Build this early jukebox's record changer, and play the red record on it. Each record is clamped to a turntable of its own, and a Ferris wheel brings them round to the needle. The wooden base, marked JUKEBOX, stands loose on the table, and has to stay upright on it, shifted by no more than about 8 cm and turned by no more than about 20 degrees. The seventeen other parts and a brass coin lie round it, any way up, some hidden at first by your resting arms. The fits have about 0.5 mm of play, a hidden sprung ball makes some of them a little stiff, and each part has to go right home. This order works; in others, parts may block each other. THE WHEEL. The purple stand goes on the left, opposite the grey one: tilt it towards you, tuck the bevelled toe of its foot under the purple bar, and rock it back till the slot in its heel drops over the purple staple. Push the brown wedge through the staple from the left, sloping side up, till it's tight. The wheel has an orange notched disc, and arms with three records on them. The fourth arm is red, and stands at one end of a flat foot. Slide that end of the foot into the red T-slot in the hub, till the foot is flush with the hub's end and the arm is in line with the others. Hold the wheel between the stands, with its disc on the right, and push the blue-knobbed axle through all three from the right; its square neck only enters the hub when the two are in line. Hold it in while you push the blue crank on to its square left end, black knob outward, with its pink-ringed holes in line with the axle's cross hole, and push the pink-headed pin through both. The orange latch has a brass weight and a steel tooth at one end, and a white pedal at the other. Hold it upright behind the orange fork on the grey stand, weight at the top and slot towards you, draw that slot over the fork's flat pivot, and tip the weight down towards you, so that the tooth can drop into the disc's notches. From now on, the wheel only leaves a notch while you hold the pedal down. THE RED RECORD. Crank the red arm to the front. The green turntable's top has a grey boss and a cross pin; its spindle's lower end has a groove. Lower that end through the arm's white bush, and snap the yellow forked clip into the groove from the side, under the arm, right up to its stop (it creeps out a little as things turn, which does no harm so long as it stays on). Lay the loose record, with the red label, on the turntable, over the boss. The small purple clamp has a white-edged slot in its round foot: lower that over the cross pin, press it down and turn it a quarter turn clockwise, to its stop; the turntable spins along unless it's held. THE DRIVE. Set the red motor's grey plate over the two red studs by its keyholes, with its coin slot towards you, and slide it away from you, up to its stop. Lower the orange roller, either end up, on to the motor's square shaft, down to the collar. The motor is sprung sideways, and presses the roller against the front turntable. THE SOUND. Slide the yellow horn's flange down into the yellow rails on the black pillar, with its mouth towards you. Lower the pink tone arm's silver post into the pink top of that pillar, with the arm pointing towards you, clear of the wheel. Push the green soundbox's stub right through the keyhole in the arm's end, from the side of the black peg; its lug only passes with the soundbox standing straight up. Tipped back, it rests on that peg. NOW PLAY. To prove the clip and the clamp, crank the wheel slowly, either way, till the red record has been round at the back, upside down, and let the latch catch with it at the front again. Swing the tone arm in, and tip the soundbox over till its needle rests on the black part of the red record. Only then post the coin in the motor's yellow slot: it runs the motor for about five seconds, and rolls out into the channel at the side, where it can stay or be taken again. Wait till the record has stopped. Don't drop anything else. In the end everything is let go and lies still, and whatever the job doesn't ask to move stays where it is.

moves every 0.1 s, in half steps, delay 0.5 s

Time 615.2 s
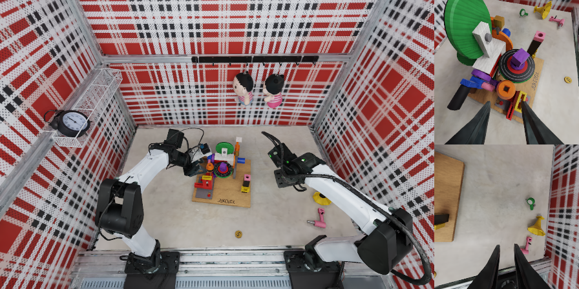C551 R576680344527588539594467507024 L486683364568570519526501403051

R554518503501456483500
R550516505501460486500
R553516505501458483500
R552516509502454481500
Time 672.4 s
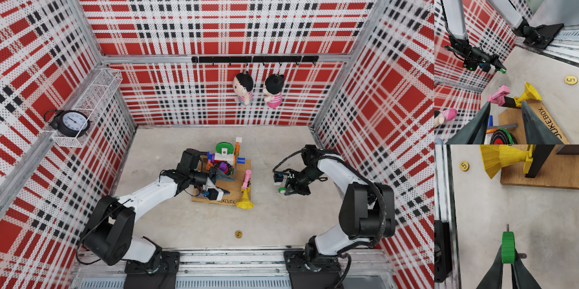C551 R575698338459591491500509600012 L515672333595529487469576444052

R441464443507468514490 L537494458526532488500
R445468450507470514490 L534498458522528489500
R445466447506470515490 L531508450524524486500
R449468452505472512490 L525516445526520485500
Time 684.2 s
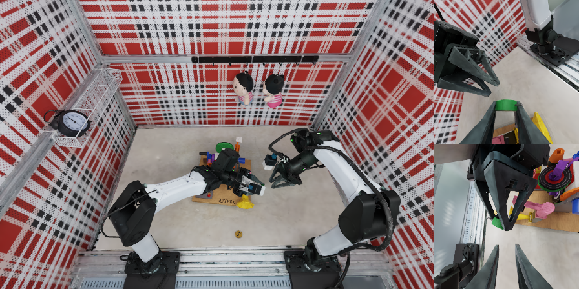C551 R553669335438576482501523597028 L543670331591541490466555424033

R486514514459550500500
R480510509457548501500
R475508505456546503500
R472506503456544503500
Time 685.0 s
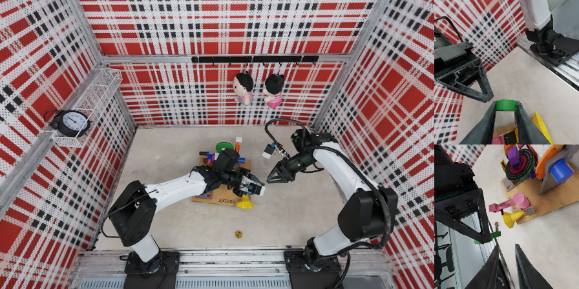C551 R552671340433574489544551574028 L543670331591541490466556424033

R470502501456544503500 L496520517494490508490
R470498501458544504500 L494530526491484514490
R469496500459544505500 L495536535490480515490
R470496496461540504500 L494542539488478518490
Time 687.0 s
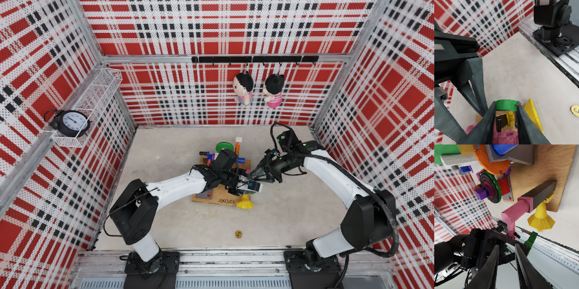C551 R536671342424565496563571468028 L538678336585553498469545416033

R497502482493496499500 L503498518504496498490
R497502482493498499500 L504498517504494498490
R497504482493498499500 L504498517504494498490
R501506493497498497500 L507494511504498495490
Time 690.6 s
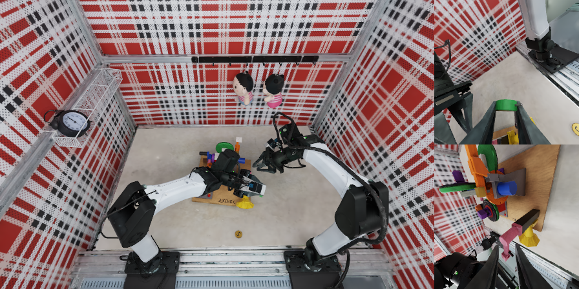C551 R541673355431572508570569481028 L543669329591539487468548418033

hold
hold
hold
R498496499
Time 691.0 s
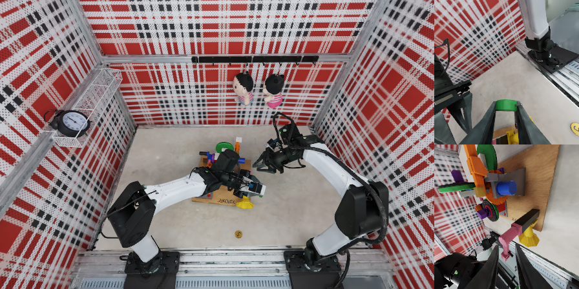C551 R541674355431572507570569481028 L543670328591539487468548418033

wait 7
R487502479492490504500
R477504462488482505500
R472506456486478507500
R468510460488476508500
R469514469489480507500
R474520478491484505500
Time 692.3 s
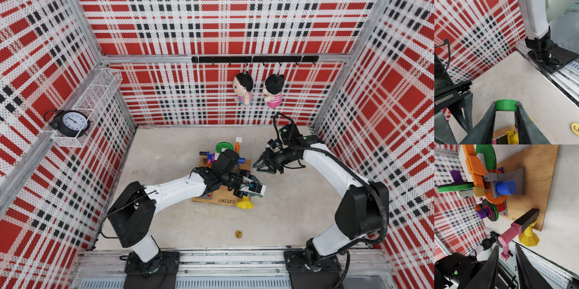C551 R541674354431572507570569480028 L543670328591539487468548418033

R479520485490488502500
R482524490492490501500
R484528492492494501500
R482530493494494501500
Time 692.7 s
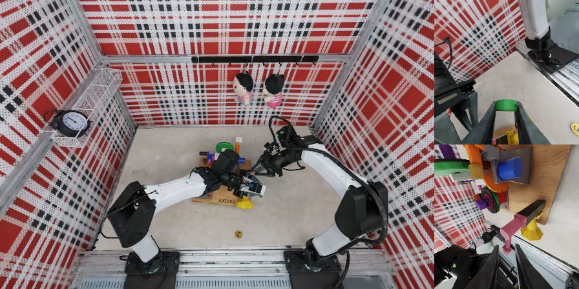C551 R538673348428569497569570483028 L543670328591539487468548418033

R481530495494496501500
R481528498
R485522503
R489520504
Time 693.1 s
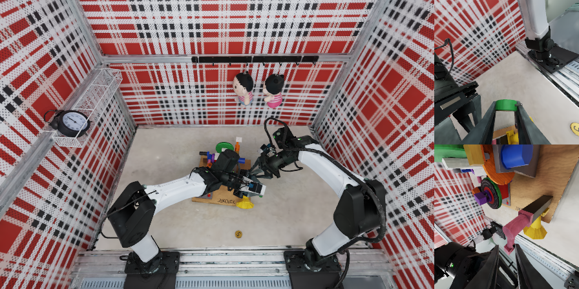C551 R535674347427569494569571484028 L543670328591539487468548418033

R493518505
R495520503
R494520501
R494520501
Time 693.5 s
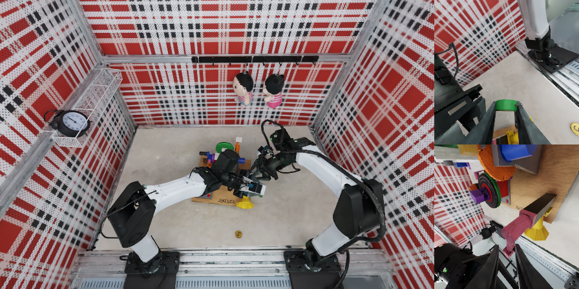C551 R534676345427568492569571485028 L543670328591539487468548418033

R494518501
R497512500
R498504499
hold
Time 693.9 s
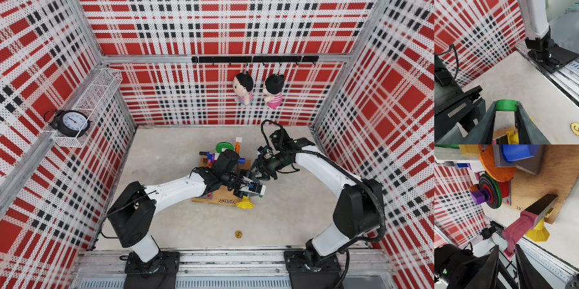C551 R533676346427568492568571485028 L543670328591539487468548418033

R500498500500500500472
R500498500500500500472
R500498500500500500488
R500498500500500500487
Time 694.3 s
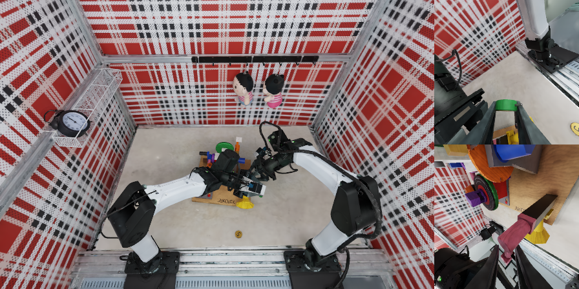C551 R533678346428568491569571483028 L543670329591539487468548418033

R500498500500500500488
hold
hold
hold
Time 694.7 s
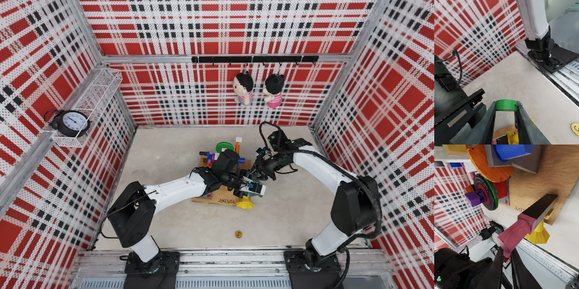C551 R533678346427568490569571483013 L543669329591539487468548418033

hold
L498500512500492500490
L496500520503488500490
L495500525503484500490
L496502520501486498490
L495502519498486499490
L493500521498484499490
L492498522500484497490
L491498524500482497490
L490498518500486497490
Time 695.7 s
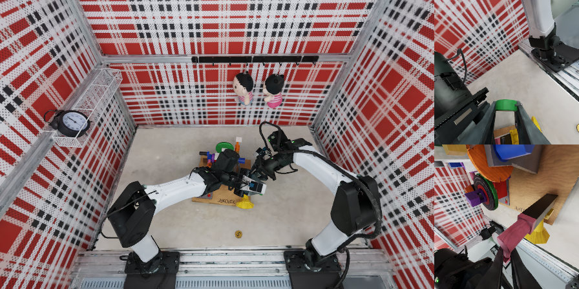C551 R533678346428568490569571483013 L544669331592539491471550419033

L491494514498490499490
L492492509498492499490
L492490506497494497490
L492490506497494497490
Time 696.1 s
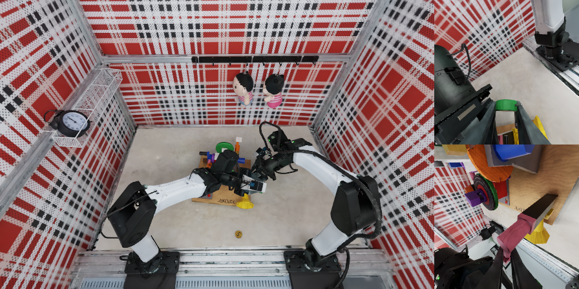C551 R533678346428568490569571483013 L544670333592539497476552418033

L492490506498494499490
L492492506500494497490
L493492505
L497494503
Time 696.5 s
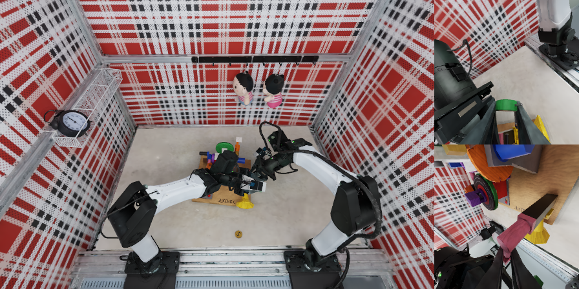C551 R533678346428568490569571483013 L544671334592539499478552418033

hold
hold
hold
L500498500
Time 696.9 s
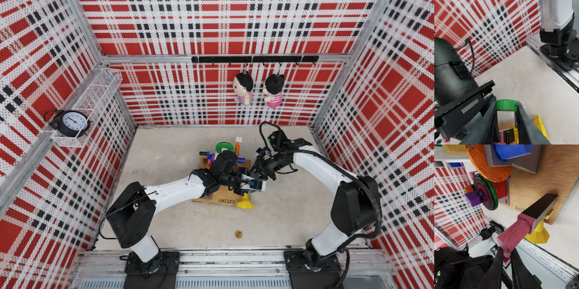C551 R533678346428568490569571483013 L543670335592538501480551417033

L497498500
L493498502
L490498502
L487500503
L486500501
L484502500
L484502500
L488502498
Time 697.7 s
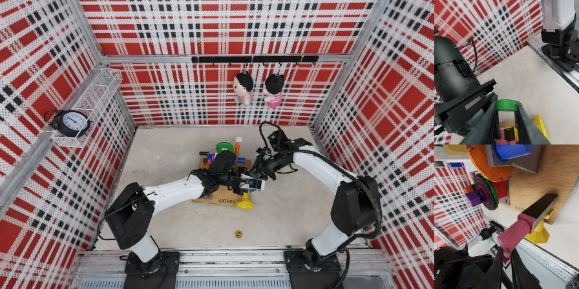C551 R533678346428568490569571483013 L542669335593538502481551416033

L494504495
L497506495
L497506495
L497506495
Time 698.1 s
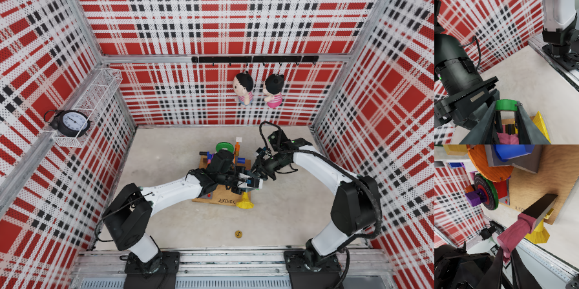C551 R533678346428568490569571483013 L540669336593537504483551416033

L497506495
L497506495
L498504493
L499504494
L499504494
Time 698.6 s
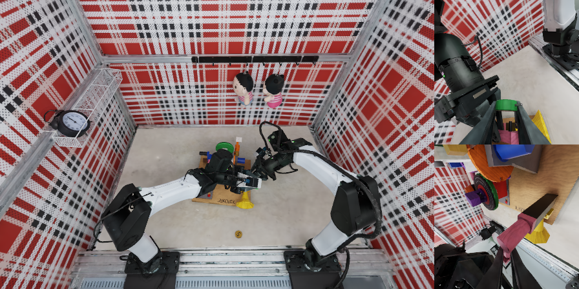C551 R533678346428568490569571483013 L540669336593537503483551416033

L499502494
L499504494
L498504496
L500502497
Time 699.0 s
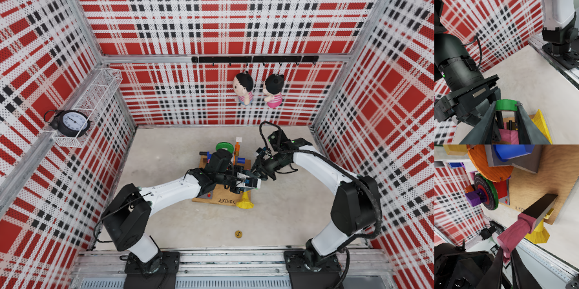C551 R533678346428568490569571483013 L540669336593537503482552417033

hold
hold
hold
L501496498
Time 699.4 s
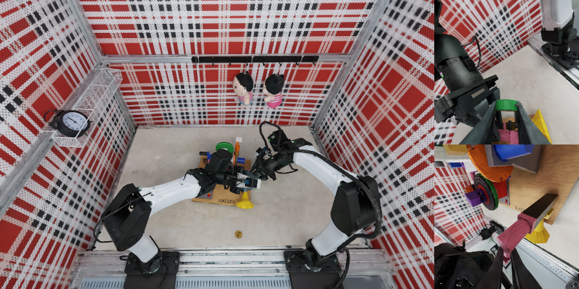C551 R533678346428568490569571483013 L540669336593537502481552417033

L501496498
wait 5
L499498502
L497498503
L495498503
L493498502
L490498502
L489500504
L488504505
L486506504
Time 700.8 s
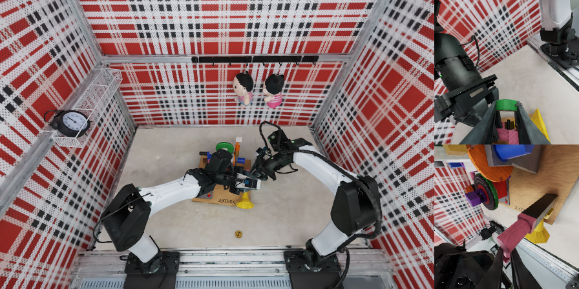C551 R533678346428568490569571483013 L539669336593538502481552416033

L488506505
L488506505
L488506505
L489506507
L489506507
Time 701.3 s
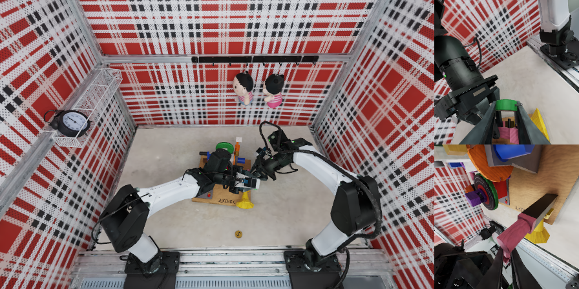C551 R533678346428568490569571483013 L539668335593537501481552416033

L489506507
L489506507
L491506505
L491506505
L491510508
L491512508
L492516509
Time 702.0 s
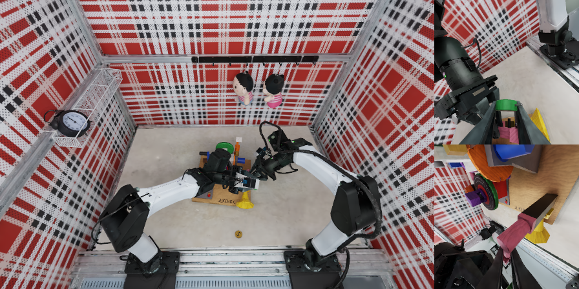C551 R533678346428568490569571483013 L538668335593536501480552417033

L493520512499494504490
L495520506499494504490
L494516501499496504490
L498506499
L501502498
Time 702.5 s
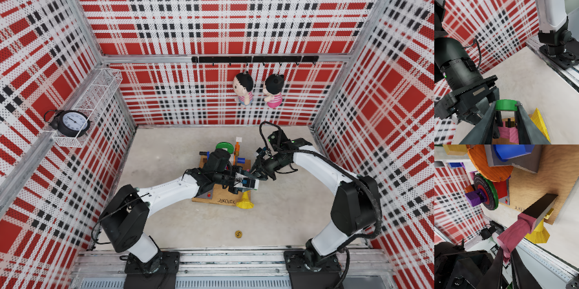C551 R533678346428568490569571483013 L538668335593536500480552417033

L502502504
L502500510
L504504511
L505506512
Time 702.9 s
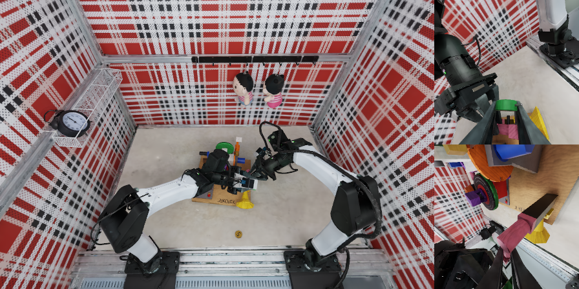C551 R533678346428568490569571483013 L537669336593536501481552417033

L508506506
L507506501
L507506501
L509506502
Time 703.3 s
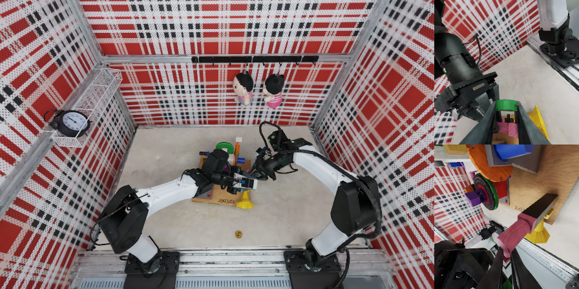C551 R533678346428568490569571483013 L537669336593537502481552417033

L509506502
L507506501
L509506502
L509506502
L507506504
L505506507
L505506507
L505506507
L505506507
L503504505
L503504505
L502504504
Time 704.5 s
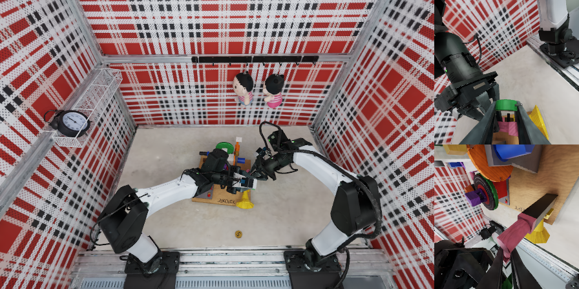C551 R533678346428568490569571483013 L537669336593537502481552417033

R501502498 L495502506
R503502500 L490502510500498503490
R503502500 L488502508
R504504498500500497490 L485502506
